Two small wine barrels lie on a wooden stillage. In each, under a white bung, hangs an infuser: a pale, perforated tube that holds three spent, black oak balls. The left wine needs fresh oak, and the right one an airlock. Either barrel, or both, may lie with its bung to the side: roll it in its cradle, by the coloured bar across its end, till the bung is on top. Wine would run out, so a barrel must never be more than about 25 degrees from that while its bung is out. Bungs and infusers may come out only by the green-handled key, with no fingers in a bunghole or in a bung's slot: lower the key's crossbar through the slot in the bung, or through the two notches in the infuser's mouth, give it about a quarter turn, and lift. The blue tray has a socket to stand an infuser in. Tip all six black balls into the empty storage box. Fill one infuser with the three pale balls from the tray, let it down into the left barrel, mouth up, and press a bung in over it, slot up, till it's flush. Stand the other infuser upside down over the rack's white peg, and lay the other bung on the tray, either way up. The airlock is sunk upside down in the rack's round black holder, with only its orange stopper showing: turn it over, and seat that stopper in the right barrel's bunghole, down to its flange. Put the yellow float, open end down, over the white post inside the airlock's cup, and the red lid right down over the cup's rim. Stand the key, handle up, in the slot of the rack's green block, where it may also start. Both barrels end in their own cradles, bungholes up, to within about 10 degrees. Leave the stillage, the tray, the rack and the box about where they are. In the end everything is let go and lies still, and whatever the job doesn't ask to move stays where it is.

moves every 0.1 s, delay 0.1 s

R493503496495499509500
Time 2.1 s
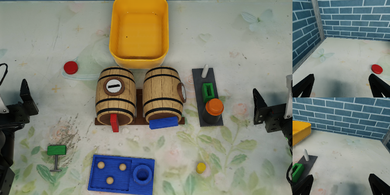C562 R577654342487520597598489516092 L420652343479517596598502521092

R487507493490497517500
R475503487484496528492
R465498482479495536492
R448491477476494542487
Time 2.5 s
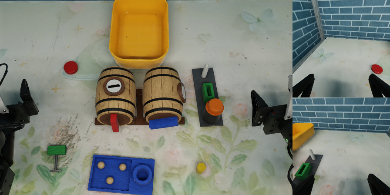C562 R574655340482525595598505517087 L420652343479517596598502521092

R438488474472493546491
R426493471468491546486
R422498470466491546491
R421511470464489541486
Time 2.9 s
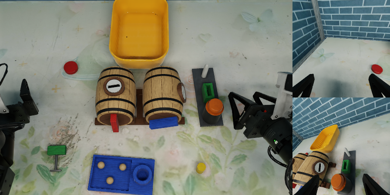C562 R552648332458530586584549524070 L420652343479517596598502521092

R424517471464489537491
R439524479468492528489
R448524484475493523493
R464513495485496517493
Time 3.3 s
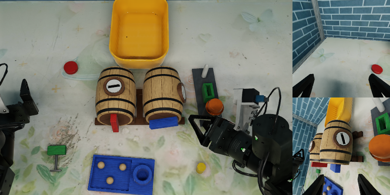C562 R529659321437544564563578508054 L420652343479517596598502521092

R473504501493497513500
R483491506500499510500
R487484507504499508500
R490482507505499507500
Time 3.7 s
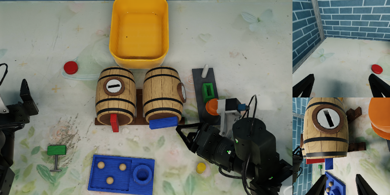C562 R524667319433547557556583497049 L420652343479517596598502521092

R491484506505499505500
R492486505504498504500
R493489504503498503500
R494490504503499503500
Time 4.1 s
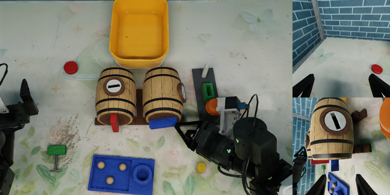C562 R522664320431544558553585499049 L420652343479517596598502521092

R496493502502499502500
R498497501
hold
hold
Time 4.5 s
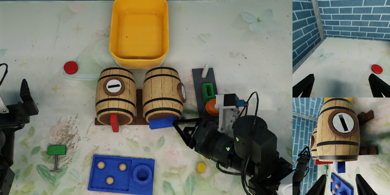C562 R521662320430541558551586501049 L420652343479517596598502521092

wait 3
R500503502499501499500
R499505503499502498500
R493507507498502497500
R488507508498501497500
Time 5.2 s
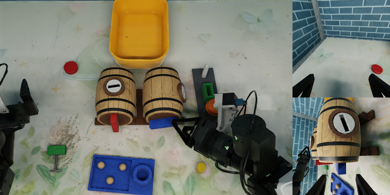C562 R520663321429542557552586501049 L420652343479517596598502521092

R486506509
R489505508499501498500
R495504505
R499503504
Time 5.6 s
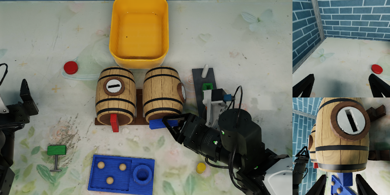C562 R515664324429543555553585501049 L420652343479517596598502521092

R501502502
R501503501
R501503501
R502503501
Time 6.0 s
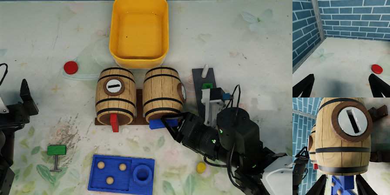C562 R515664324429543556553585501049 L420652343479517596598502521092

R502502501500501499483
R502501501500501499483
R501501501500501499491
hold
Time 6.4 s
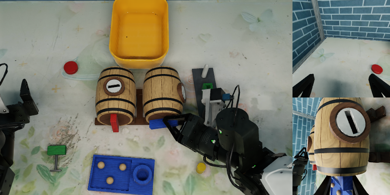C562 R515664324430544557553585501033 L420652343479517596598502521092

hold
hold
R500501499500499500483
R500501499500499500483
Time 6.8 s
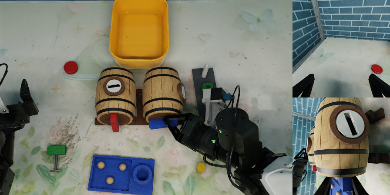C562 R516665324431544557554584500025 L420652343479517596598502521092

R499500499500499500491
R498497499
R499497499
R499497499
R499498499501499501490
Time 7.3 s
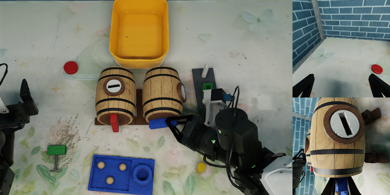C562 R516665324432545557555584499019 L420652343479517596598502521092

R499498499501499501490
R499498499501499500491
R500500499500499500495
R500500499499499500495
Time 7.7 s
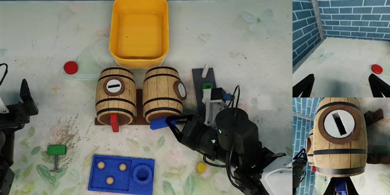C562 R516665325431544558554584500014 L420652343479517596598502521092

R500500499499499500495
R510516495495501489490
R519532491492503477490
R523531490492504466490
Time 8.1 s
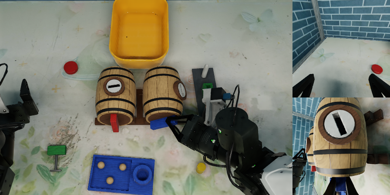C562 R516664325432546557557582501014 L420652343479517596598502521092

R526529489492505458490
R526524490493505452490
R527520490495505450490
R527517490496505448490
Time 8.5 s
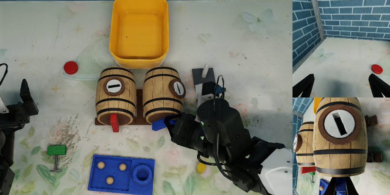C562 R515664324447563557576565500014 L420652343479517596598502521092

R528513491497504448490
R526510493498504448490
R525507494499503449490
R516505496501502455490
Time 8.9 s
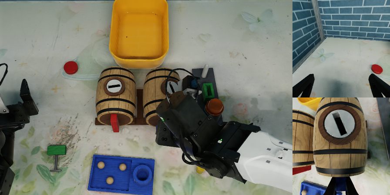C562 R514662323480581556597525499014 L420652343479517596598502521092

R507503499502500462490
R503502500502500473490
R499502502502499482490
R501503501502500489490
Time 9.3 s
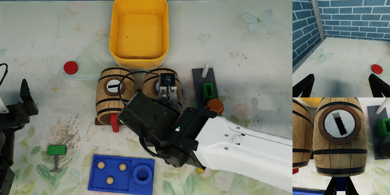C562 R512661323500583556600499500014 L420652343479517596598502521092

R503504501502500492490
R503505501502500494490
R503505501502500494490
R503505501502500494521
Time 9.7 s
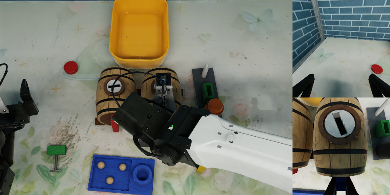C562 R512661323502583556600498501014 L420652343479517596598502521092

R503505501502500494521
R503504501502500495516
R505500503502501497500
R505497504502502498500
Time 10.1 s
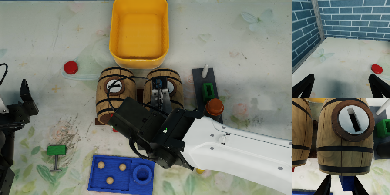C562 R511663322504583556600493503033 L420652343479517596598502521092

R504497503
R501495501501502502500
R499494498500502505500
R500489494500501506500
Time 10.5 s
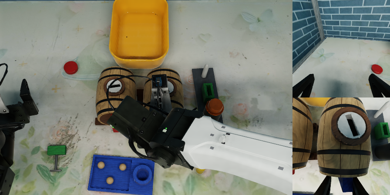C562 R511662323505582558600493502033 L420652343479517596598502521092

R501484490500501508500
R504482488499501507500
R506483485498500506500
R507493486497500503500
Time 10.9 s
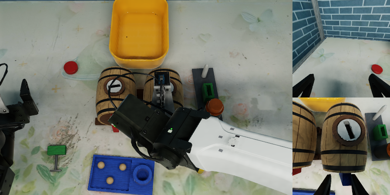C562 R511658323501580559600498501033 L420652343479517596598502521092

R506500488496500502500
R505504489496500501500
R504504490496500501500
R504503490496500501500
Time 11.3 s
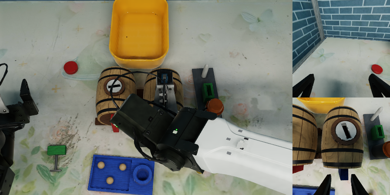C562 R512656322501580560600498501033 L420652343479517596598502521092

R503503490497499502500
R503502492497499502500
R501500495
R498498499
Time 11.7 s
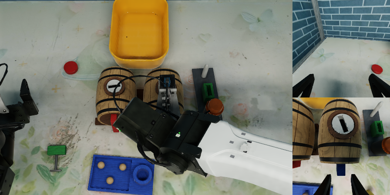C562 R513657320501582557600498501033 L420652343479517596598502521092

hold
hold
hold
hold
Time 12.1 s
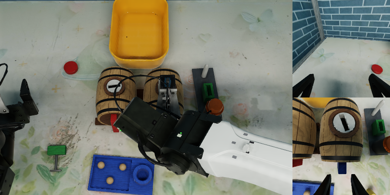C562 R513657319499582557600500501033 L420652343479517596598502521092

L504532488482502498500
L508565475465504496500
L515564464458506493495
L520553457458508490495
L526537448455508488490
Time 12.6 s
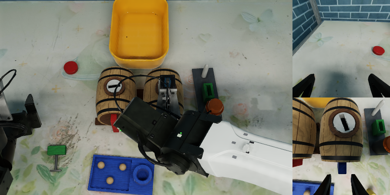C562 R512657319499582557600500501033 L421664337483540590598504517089

L529532440450508488493
L531533434444506488489
L531534428440505489493
L531530429440503492489
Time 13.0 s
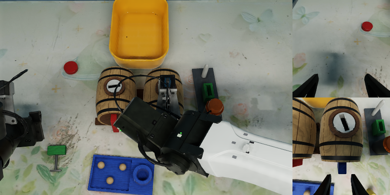C562 R512657319499582557600500501033 L430665328495570571600499508076

L530524433442501494493
L529522443447500497490
L526517453454499499494
L521512467465499501494
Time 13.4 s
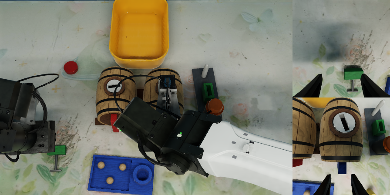C562 R512657319499582557600500501033 L442672315502597523600497503062

L517508477474499502500
L510505483483499502500
L505502487488499502500
L500500488492498501500
